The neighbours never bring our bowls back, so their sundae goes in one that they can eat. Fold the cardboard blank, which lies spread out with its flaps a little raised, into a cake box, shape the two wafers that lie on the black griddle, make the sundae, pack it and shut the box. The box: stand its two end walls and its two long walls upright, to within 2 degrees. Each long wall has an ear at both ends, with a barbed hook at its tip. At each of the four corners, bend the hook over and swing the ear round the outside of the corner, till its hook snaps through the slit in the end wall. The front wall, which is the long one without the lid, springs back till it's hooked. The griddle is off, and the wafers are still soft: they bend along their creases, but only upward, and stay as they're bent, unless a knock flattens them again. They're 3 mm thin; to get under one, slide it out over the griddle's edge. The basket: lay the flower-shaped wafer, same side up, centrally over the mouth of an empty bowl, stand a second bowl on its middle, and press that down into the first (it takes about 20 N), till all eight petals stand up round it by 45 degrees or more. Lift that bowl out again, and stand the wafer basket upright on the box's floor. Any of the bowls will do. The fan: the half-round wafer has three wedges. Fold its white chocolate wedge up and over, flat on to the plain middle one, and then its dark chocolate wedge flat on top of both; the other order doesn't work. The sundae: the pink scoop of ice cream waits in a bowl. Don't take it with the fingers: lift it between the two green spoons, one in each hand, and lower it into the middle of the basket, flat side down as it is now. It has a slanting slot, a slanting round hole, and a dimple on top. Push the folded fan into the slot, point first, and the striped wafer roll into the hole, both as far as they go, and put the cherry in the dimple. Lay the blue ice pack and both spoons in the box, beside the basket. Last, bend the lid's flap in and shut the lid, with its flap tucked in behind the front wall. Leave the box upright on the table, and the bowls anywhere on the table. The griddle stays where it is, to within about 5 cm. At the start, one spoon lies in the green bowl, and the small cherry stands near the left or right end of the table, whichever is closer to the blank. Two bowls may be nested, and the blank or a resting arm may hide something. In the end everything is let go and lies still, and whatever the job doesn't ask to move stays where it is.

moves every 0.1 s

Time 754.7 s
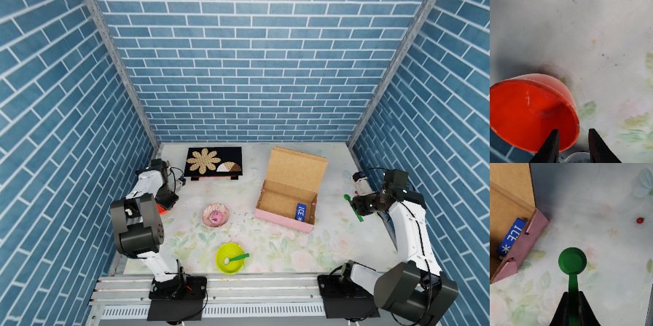C550 R605680349485587546596502528011 L419706359488599505585513448030

L514458511504495499500
L522476520502491497500
L526490527502488496500
L525497532502485495508
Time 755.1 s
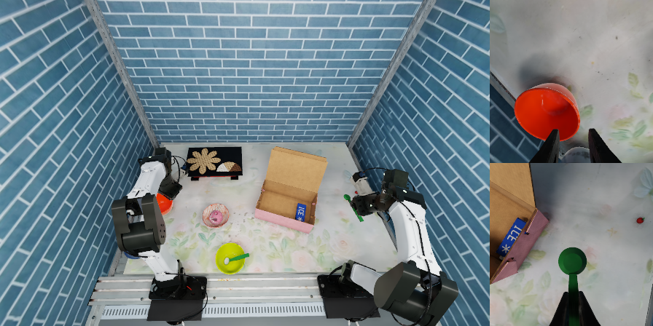C550 R605680349485587546596502528011 L425696367488599510587515453032

L524496533503483494508
L522492535505484495500
L524489537506484495500
L525490537505483495500
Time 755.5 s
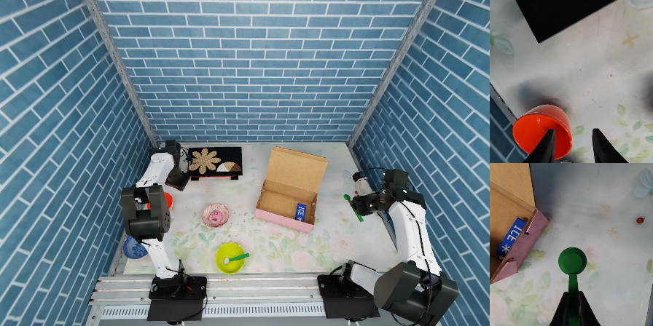C550 R605680349485587546596502528011 L431695379491599512593513466037

L524491535504484495500
L524492535504483494508
L524492534504483494508
L523492533504484494500
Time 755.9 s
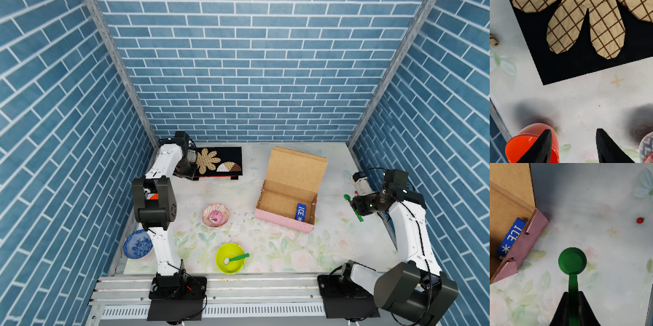C550 R605680349485587546596502528011 L438693392493598516597510479045

L524492533503484494500
L522493530502485494500
L520494527502486494500
L517495520501488495500
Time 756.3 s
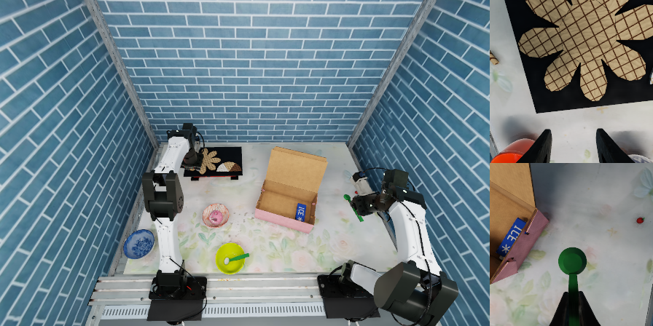C550 R605680349485587546596502528011 L444692403496598520599506492045

L514497515500490495500
L512497512500492496500
L511499510500494497500
L510499508499495498500
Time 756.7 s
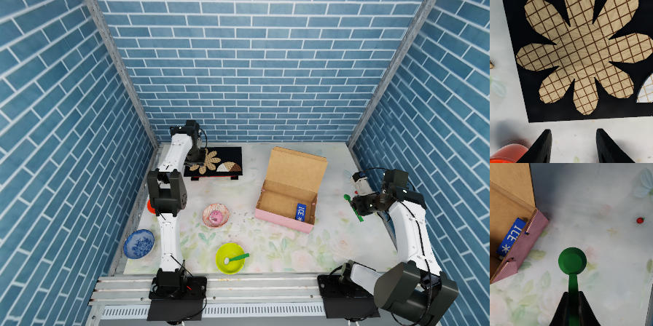C550 R605680349485587546596502528011 L446692407497598520600503498045

L510499508500495498500
L509499507500496498500
L509499506500496498500
L509499508500496498500
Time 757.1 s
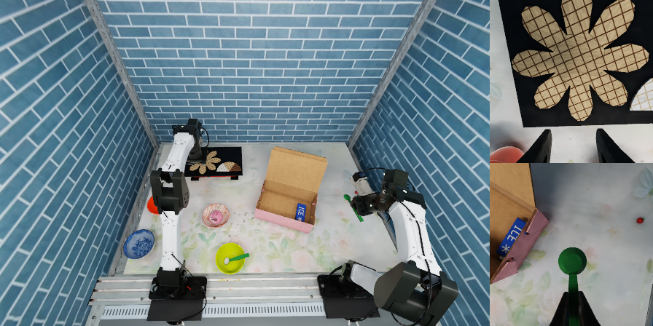C550 R605680349485587546596502528011 L448692410498598521600502502045

L507499506500497498500
L506500503
L504499499
L504499500
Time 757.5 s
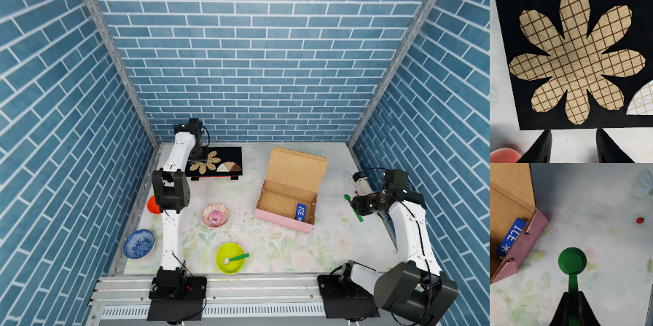C550 R605680349485587546596502528011 L449692411499598520600501503045

L504498501
L504498501
L504498501
L504498502
L504498502
L504498502
L503499501
L503499501
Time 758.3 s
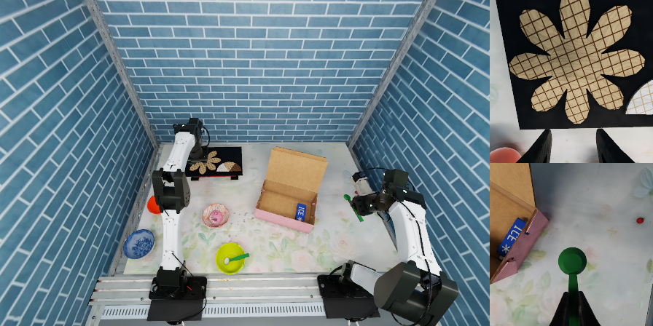C550 R605680349485587546596502528011 L449692411499598520600501503045

L503499501
L503499501
L503499501
L503499501
L503499501
L503499501
hold
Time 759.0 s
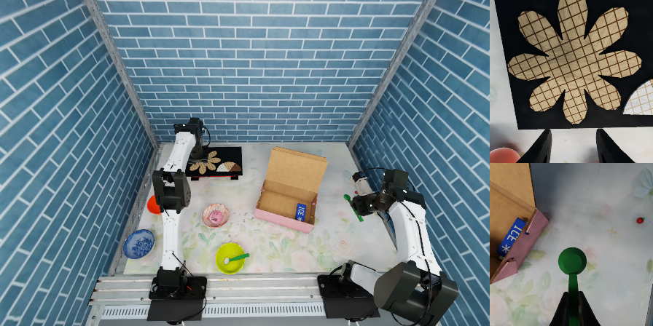C550 R605680349485587546596502528011 L450691411499598520600500504045

hold
hold
hold
L500511500501499501500
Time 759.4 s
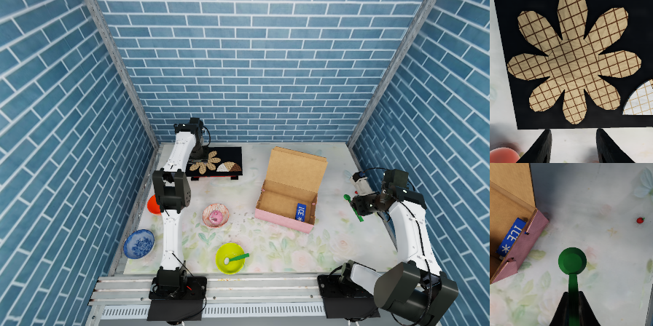C550 R605680349485587546596502528011 L450692411499598520600500504045

L501522499
L501528499
L500519503505500501500
L499501510509500501500
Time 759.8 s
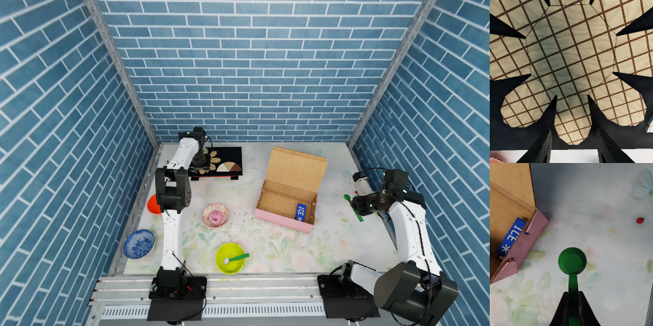C550 R605680349485587546596502528011 L451704408499599514600501504045

L500500500500500500500
L500500500
hold
hold
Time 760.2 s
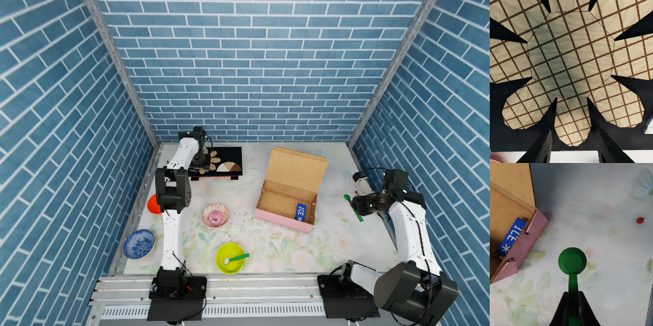C550 R605680349485587546596502528011 L451704409499599514600501504045

L499501498
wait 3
L498500501502500501500
L497500504503500501500
L496500506505500501500
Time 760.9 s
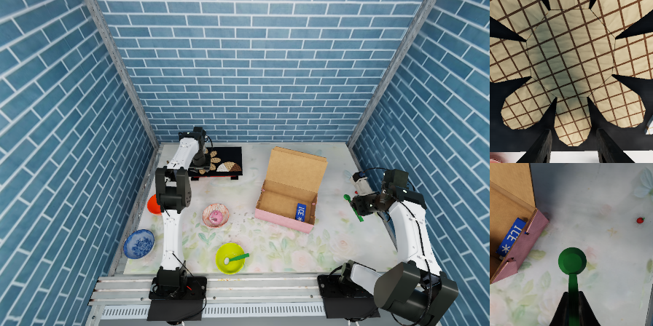C550 R605680349485587546596502528011 L451704408499599514600501504045

L496499507507500501500
L496499507506500501500
L496499507506500501500
L496500507505500501500
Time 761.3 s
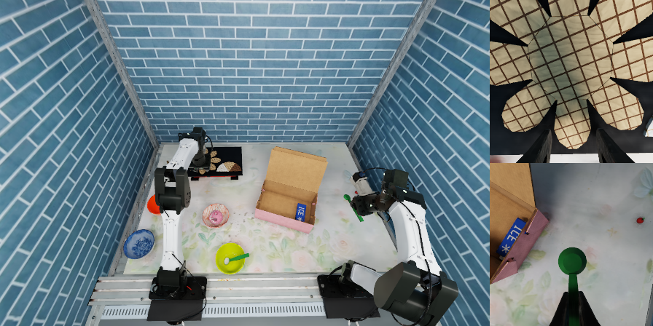C550 R605680349485587546596502528011 L451704409499599517600500504045

L496501504503500501500
L496503504503500501500
L497504503503500501500
L497505503
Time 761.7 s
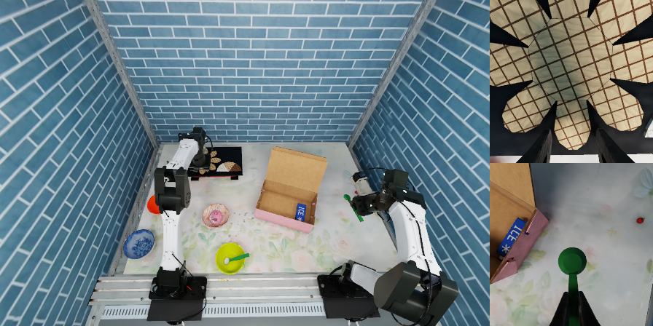C550 R605680349485587546596502528011 L451704409499598518600500504045

L497506503
L496506503
L496506503
L496506503502500501475
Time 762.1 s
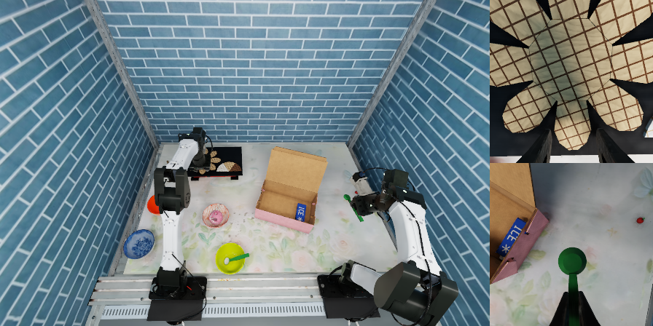C550 R605680349485587546596502528011 L451704410499598519600500504040

L497506503502500501475
L497506501501500501486
L497506501501500501487
L496506501501500501487
L496506501
L496506501
L497506501
L498506500
L499506500501500500490
L498496502
L496486503501500501490
L496482502
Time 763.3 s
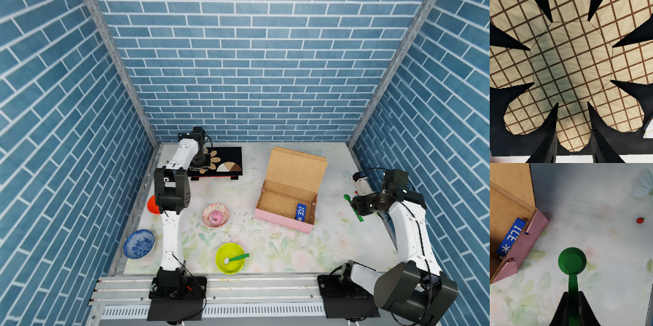C550 R605680349485587546596502528010 L451702410499598520600500504034

L496481502500500501490
L496482498
L496481497
L491486482498496501490
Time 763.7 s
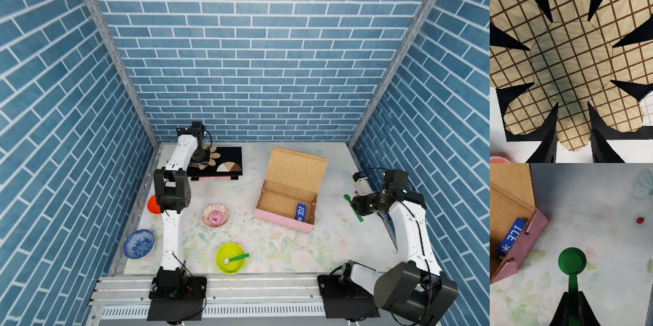C550 R605680349485587546596502528010 L451697411499598521600500504034

L485490469499491501490
L482491462499488501490
L481478464505486501490
L479469471510484501490
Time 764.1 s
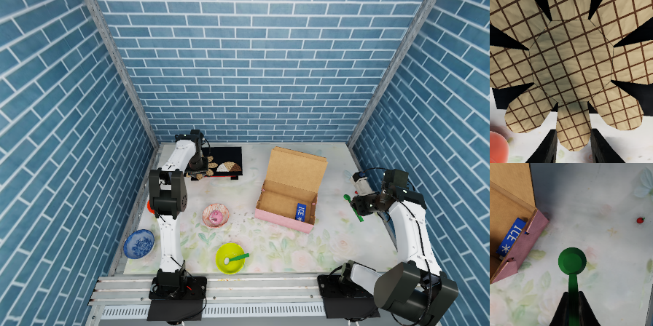C550 R605680349485587546596502528010 L449701399498599510599501511034

L480472475510485502490
L481477474509485502490
L481483471508485502490
L483486471507486502490
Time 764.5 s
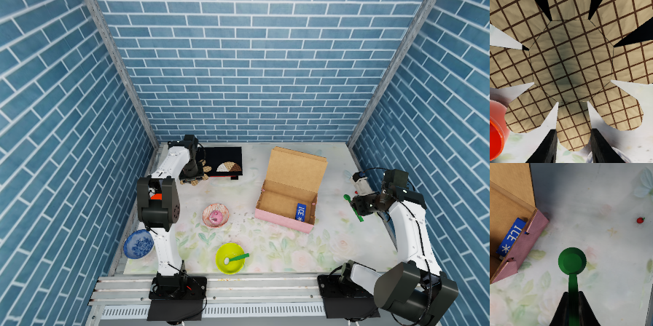C550 R605680349485587546596502528010 L444697386495599512597501526034

L481484469507485502490
L481483470508485502490
L482484471507486502490
L482485468506485502490
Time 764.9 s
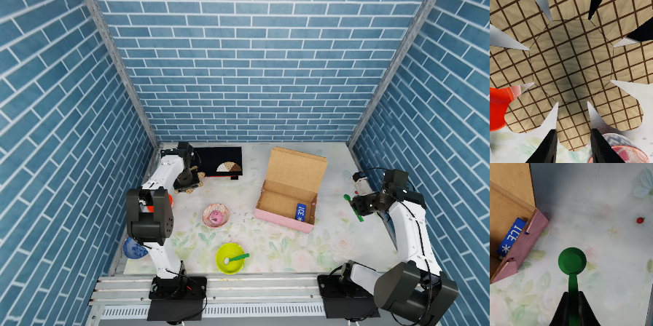C550 R605680349485587546596502528010 L441695375494599512592501538034

L481486466506485503490
L482489467505486503490
L482489465504486503490
L482490463504486503490
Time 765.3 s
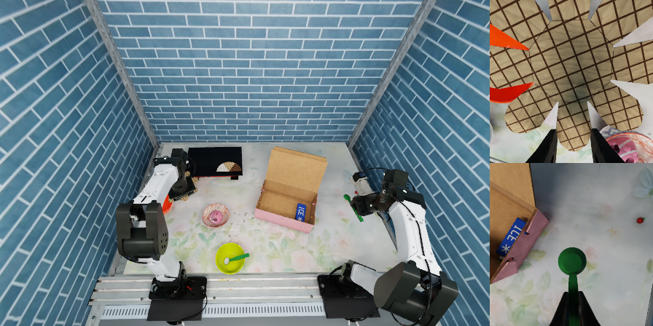C550 R605680349485587546596502528010 L437694364491599513587501549034

L483492462502486502490
L482492459502485503490
L482492457502485503490
L484494460502486503490
